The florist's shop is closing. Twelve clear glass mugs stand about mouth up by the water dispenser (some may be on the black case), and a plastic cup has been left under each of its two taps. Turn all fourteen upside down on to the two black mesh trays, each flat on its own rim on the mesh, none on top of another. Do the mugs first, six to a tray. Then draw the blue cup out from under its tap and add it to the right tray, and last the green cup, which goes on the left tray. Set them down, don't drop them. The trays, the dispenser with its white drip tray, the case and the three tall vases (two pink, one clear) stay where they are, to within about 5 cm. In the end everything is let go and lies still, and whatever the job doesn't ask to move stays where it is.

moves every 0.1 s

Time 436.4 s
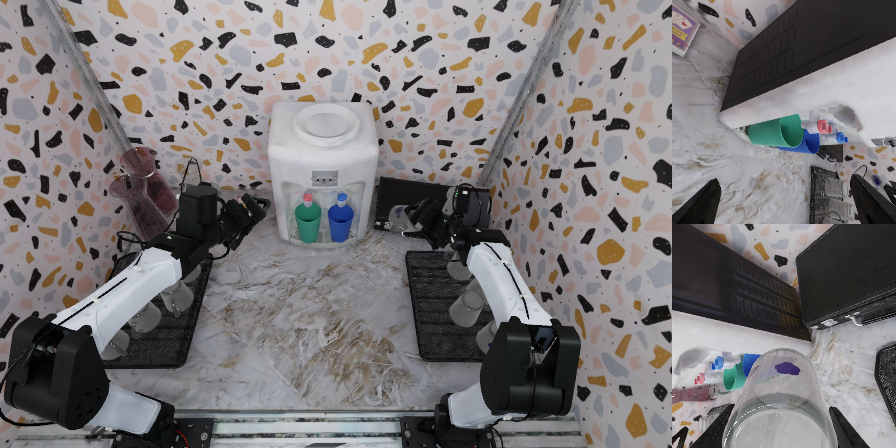C550 R554664400468564570570566472065 L454660395535548580559422521097

R559527500462511464490 L416555515467476551500
R555524490460508465490 L417551507466479551500
R550521473457504466490 L421550502464483549500
R547518461455501467490 L425550498462485548500
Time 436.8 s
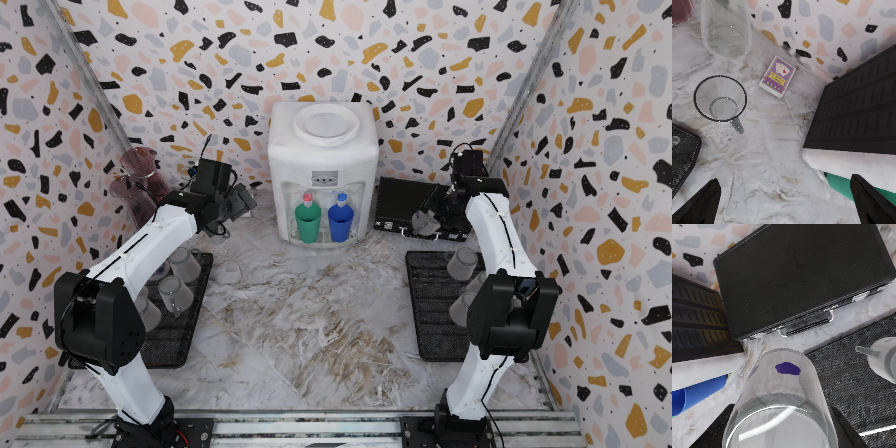C550 R569670405498589546583527451065 L435670406491572568577462551097

R536526461462499474490 L437558505468491537500
R524533466469498481490 L447565511474495527500
R510536472479498491490 L460561506480498515500
R501532482488499498490 L472548503486499507500
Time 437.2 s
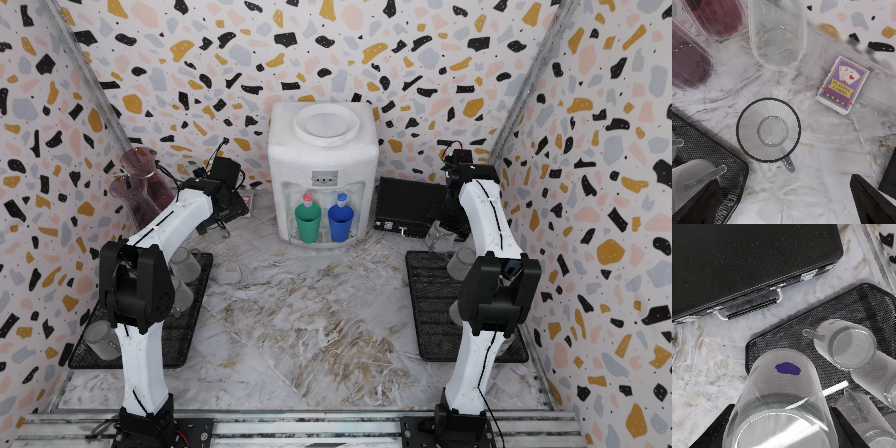C550 R576679399514596523587499450065 L423686413470580552579490560097

R499519488494500500490 L484527497492500503500
R500508492 L492512496495501502500
R500497496 L495508495496501501500
R500497496 L495509493495501501500
